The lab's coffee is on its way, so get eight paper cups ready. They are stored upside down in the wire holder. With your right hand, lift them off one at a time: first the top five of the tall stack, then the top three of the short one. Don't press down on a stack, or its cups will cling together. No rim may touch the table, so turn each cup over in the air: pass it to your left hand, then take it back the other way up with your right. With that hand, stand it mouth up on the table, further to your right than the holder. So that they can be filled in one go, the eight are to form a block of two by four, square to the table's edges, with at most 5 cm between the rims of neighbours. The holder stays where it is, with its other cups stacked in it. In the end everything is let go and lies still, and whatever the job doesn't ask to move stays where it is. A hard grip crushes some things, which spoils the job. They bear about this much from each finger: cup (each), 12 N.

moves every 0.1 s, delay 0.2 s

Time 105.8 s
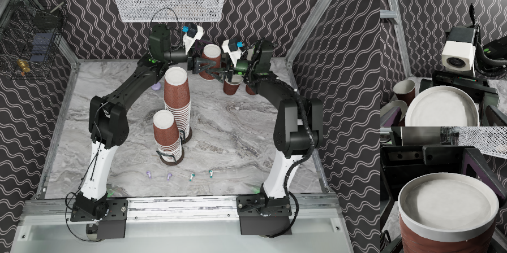C564 R519644383404510528528502596076 L523632383600504506506498400089

R500497500 L500497499
R500497500 L500497499
R500498500 L499497499
L499498499
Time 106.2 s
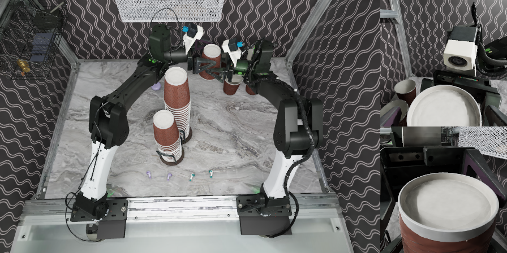C564 R519644383404510528528502596076 L523632383600504506506498400090

hold
hold
L500498499
L500497499
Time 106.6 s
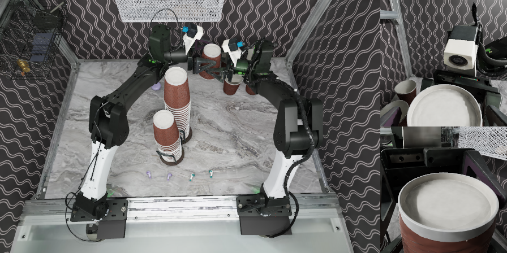C564 R519644383404510528528501596076 L523632383600504506506498400089

L500496499
L499497499501500500474
L499497499501500500474
L499497499501500500485
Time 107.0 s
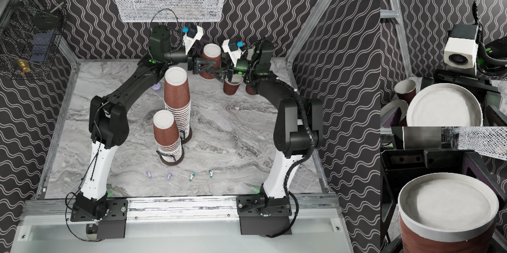C564 R519644383404510528528501596076 L523632383600504506506498400078

L500497499
L500497499
L500497500
R500500498500498500514 L499497500500500500507
R500500496500498500514 L499497500
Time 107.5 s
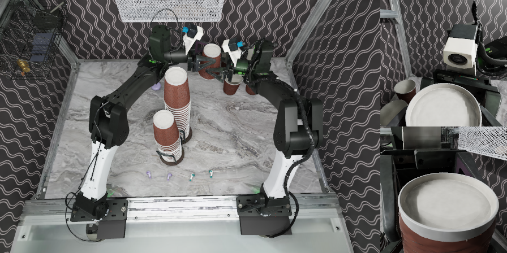C564 R519644383405510528528502596076 L523632383600504506506498400067

R507501492500497499509 L500497499
R513503488500496499500 L500497499
R528501485506498497500 L492495497498501499500
R542498484512500495500 L483494496495502499500
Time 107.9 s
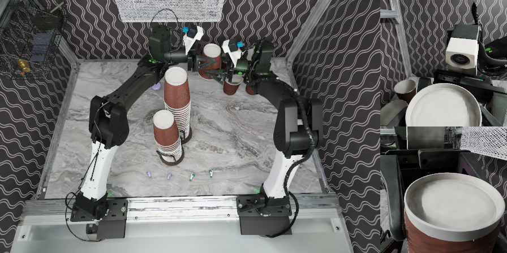C564 R519644382404510525525501597089 L523633383600504506506498400067

R542492487528503487500 L484495496476501498500
R533484490543504480500 L484494500459500497500
R521476490557502475500 L488494502442499496500
R516472493565503471500 L492497501432499496500
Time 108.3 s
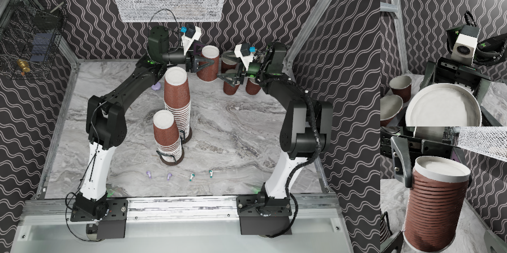C564 R533644381406512531528479594089 L521632382600504506506481402067

R512472494566504470500 L495498500426499496500
R511473495565505470500 L496497499424499496500
R506476495557505474500 L496497499423499496500
R502477496550505477500 L495496500423499496500
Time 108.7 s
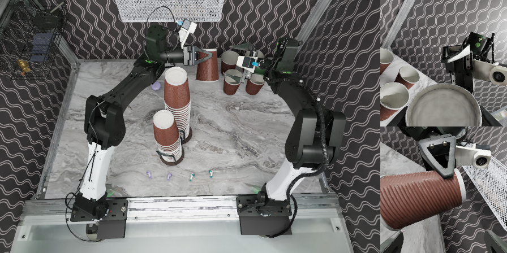C564 R535635378409512539516422561089 L520633383600504506507424435067

R497485494533504485500 L496497499430499496500
R492492492520502491500 L496496500437499496500
R493496493510501495500 L495496500456500497500
R494497495506501497500 L496496500472500498500
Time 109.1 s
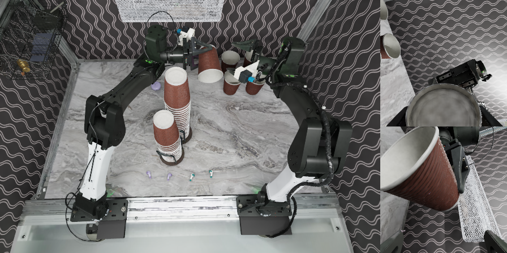C564 R535631377412510546503404527090 L520633382600503507503400498067

R493494500505504498500 L496496500485500499500
R490493504504507498500 L496496500493501499500
R475493502503507499500 L495496500496501499500
R463492499502506500500 L496496500
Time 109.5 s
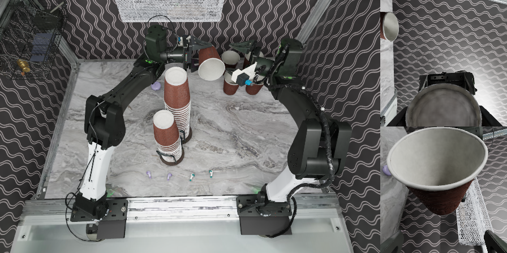C564 R533631377412510546501403523090 L520633382600503507502402521067

R461493496501504500500 L496496500
R466493495501503500500 L496497500
R478494495501503500500 L498497500
R485494494501502500500 L499497499
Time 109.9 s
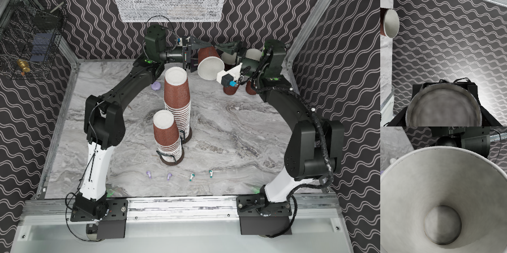C564 R519631376412511546500403523090 L519633382600503506502403524067

R493494495 L500497499
R497494496 L500497499
R500494497 L500498500
R500493497
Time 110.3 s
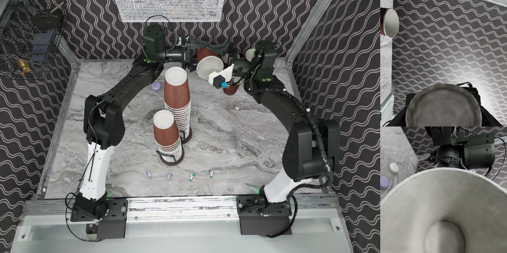C564 R516631375412511545500403523090 L519632382600503506501403523067

R500493497
R500493497
R500494497
R500496498
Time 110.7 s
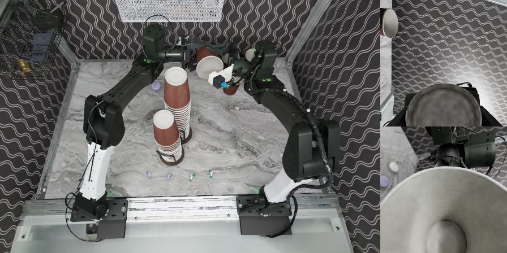C564 R516631375412511546500403523090 L519632382600502506501403523067

hold
hold
hold
hold
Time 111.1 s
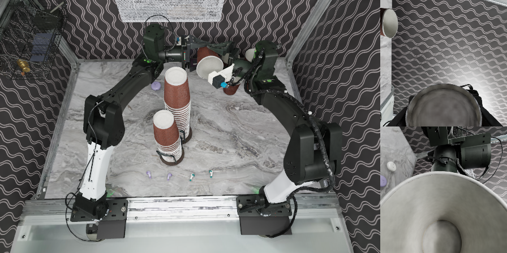C564 R516630374413510548500402522090 L519632382600502506501403523067

hold
R500500500500499500484
R500500500500499500484
R500500500500499500491
hold
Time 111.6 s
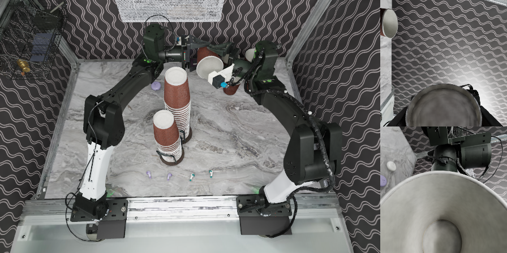C564 R516630374413511548500403522076 L519632382600502506501403522067

hold
hold
L500500498501500500524
L500499497501501500524
R507496499500499501500 L492498496503502499514
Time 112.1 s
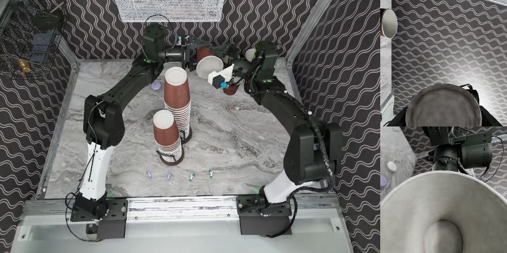C564 R516630374413511547500403522076 L519632382600502506501402522076

R513492499501498503500 L485498494505503499500
R537493503497507509500 L473500496514502500500
R561494508493518514500 L465501499522500500500
R575509502483530523500 L472503502537499501500
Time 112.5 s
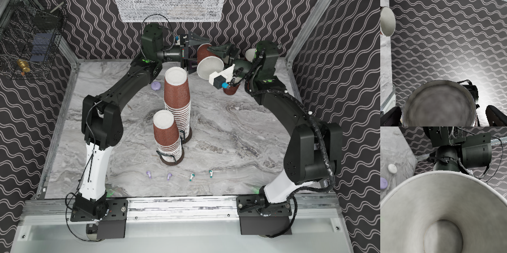C564 R518629374412508546503403523076 L516630381600501504501401517089

R577516494478538530500 L483504503549498502500
R569527488472542533500 L494506501557500502500
R566531489470544534500 L499508498560500503500
R565536490469546534500 L498508498561500503500
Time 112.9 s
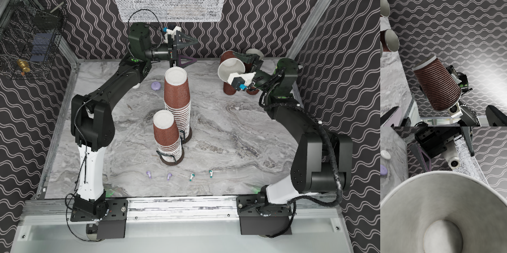C564 R540638371430506571533414540076 L508629382600501506502403477089

R565542489467547534500 L497508498561500503500
R564544489467547534500 L497506499561500502500
R565546488467548533500 L496505500561500502500
R564549490469548532500 L495506500557500502500
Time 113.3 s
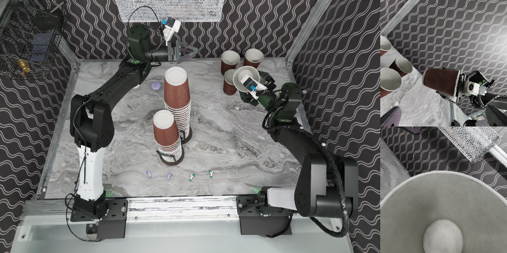C564 R556649367460517590572445542076 L507629381600501506505432427089

R564552491470548532500 L494507501553500503500
R558554499475546531500 L495508501543500502500
R552553507480544530500 L495508501534499502500
R536557513487533522500 L497508501521499502500
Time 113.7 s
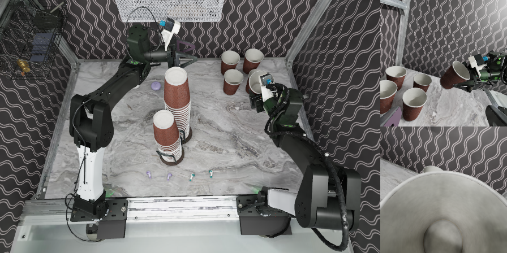C564 R572661365492536593596479516076 L506629381600500505505479402089

R524554515494522514500 L497509501512499502500
R512545510499512506500 L497508502505499501500
R506538506502505502500 L497509502
R504530499500503500500 L497509502
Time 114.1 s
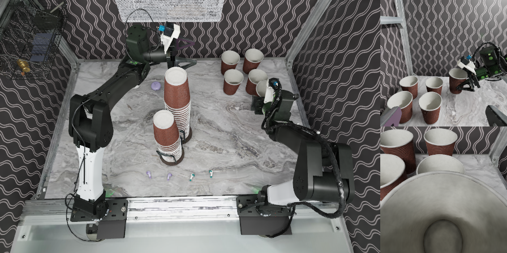C564 R579682368506552585600498494076 L506629381600500505505499400089

R504525496499502499500 L498509502
R504514497 L498508501
R504508498 L499505501
R504504499501502499515 L500503501
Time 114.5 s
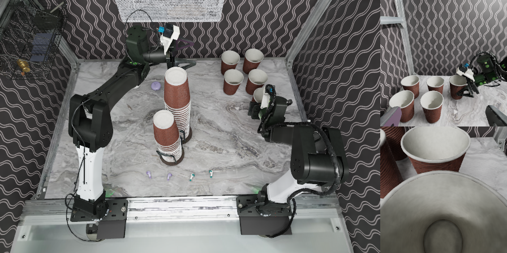C564 R579691367506555583600499493076 L506630381600501505505499400089

R504503500501502499515
R504504499500502499509
R504505499
R503505498
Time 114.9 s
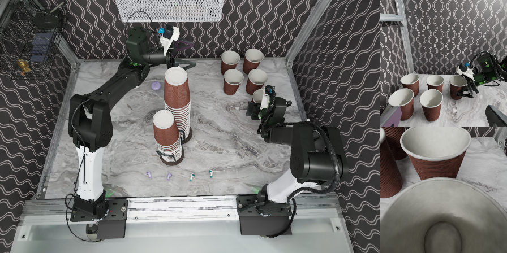C564 R579691368506554584600499493089 L506631381600501506506498400089

R503505498
R502503498
hold
hold
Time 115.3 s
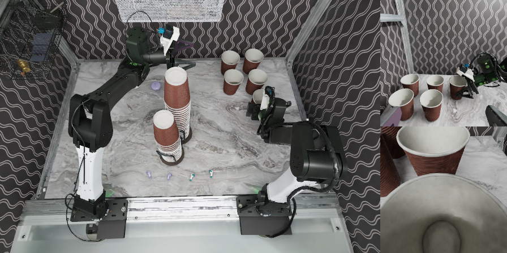C564 R580692367508554584600498492089 L506631381600501506506498400089

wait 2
R498503492496500500500
R497506484493501500500
R496498468491502501500
R496487456490502501500
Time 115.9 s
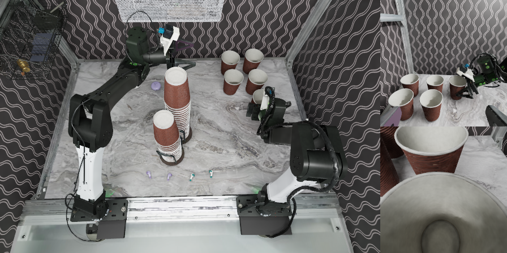C564 R580693366509556583600498491089 L506631381600501506506498400089

R494468445492504500500
R492460438493506500500
R482460434493508499500
R475465433493509498500
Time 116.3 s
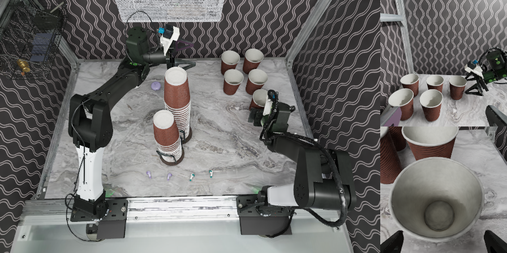C564 R579682353511557582599498488089 L506631381600501506506498400089

R460474439495507498500
R455478446497507497500
R449476453505501499500
R449468459513497500500
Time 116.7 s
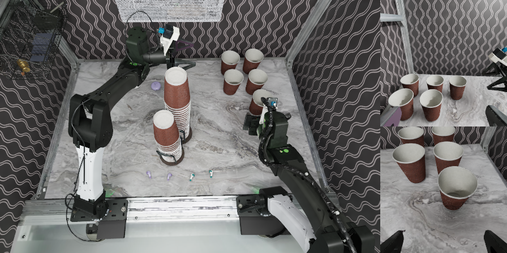C564 R562667336510553584599498490090 L506631381600501506506498400089

R449460460521493504500
R448457461524490507500
R447460458524487507500
R446461456524486507500
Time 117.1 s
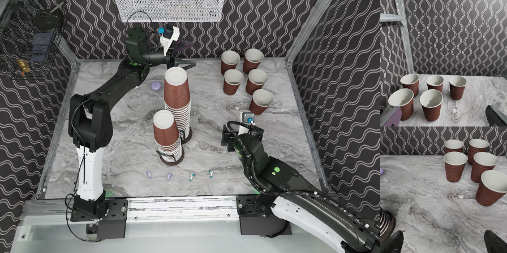C564 R537657321489539592599503511090 L506631381600501506506498400089

R445463454522485507500
R444463455520486506500
R440466459515487504500
R436468463512488504500
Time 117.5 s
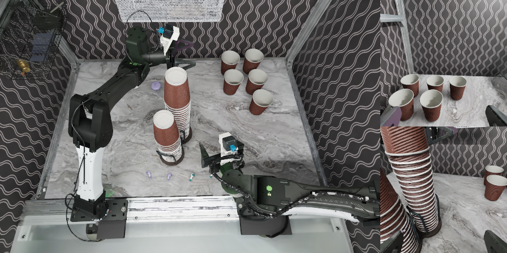C564 R515648303462517591592505538090 L506631381600501506506498400089

R440472480507492503500
R445470495503495504500
R466474508501500504500
R483483515501502502500
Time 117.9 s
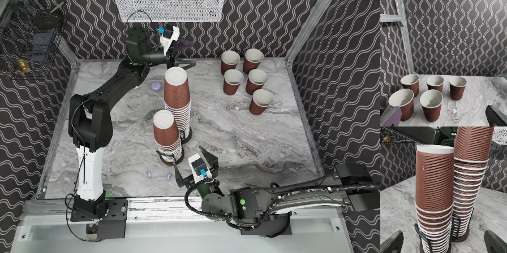C564 R494646294451511587587497549090 L506631381600501506506498400089

R495491512
R497493506
R496492501
R497493500
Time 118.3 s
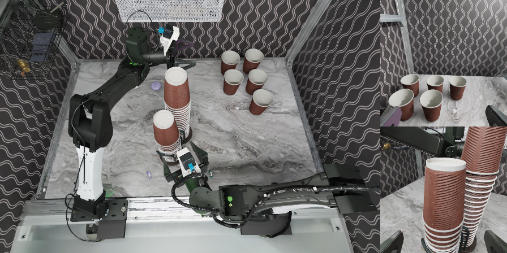C564 R491643297453510588588499547090 L506631381600501506506498400089

R497493501
R497493501
R497493501
R498494501
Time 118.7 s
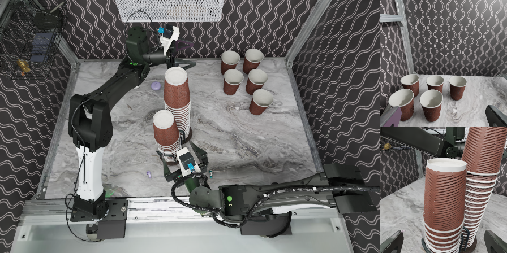C564 R490643297453510588588499548090 L506631381600501506506498400089

R500498500
hold
hold
hold
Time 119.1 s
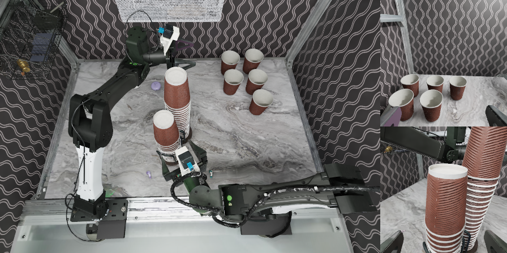C564 R490641297453509588588499547090 L506631381600501506506498400089

hold
hold
hold
hold
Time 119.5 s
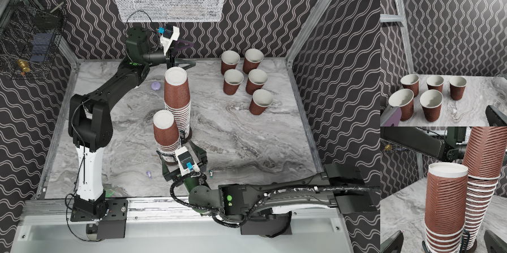C564 R490642297453510588588498547090 L506631381600501506506498400089

hold
R494497502500497502500
R489495504500495503500
R484495515500495503500
R479496523501495504500
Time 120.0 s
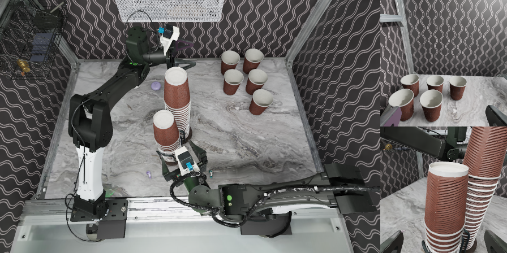C564 R489642298452510587587498549090 L506631381600501506506498400089

R477499531501496503500
R476501532501497503500
R479499528501498503500
R481497523501498503500
